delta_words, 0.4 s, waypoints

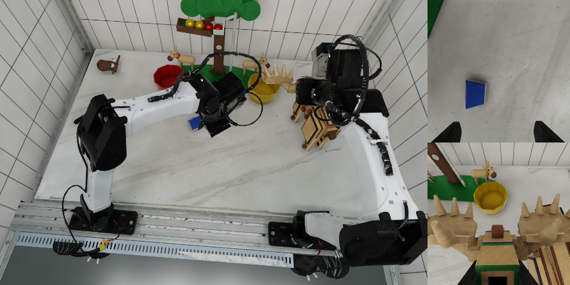R 256 554 476, -7 67 74, 100 8 2, 31. L 2 713 473, 5 93 36, 50 29 -82, 70. Camera 847, 1 88 48, 100 -1 0

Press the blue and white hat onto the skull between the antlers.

R right 7 up 19 away 17 tipaway 6 tipright 4 close 31 L left 26 down 26 away 27 tipnear 12 ccw 39 tipright 9 open 2
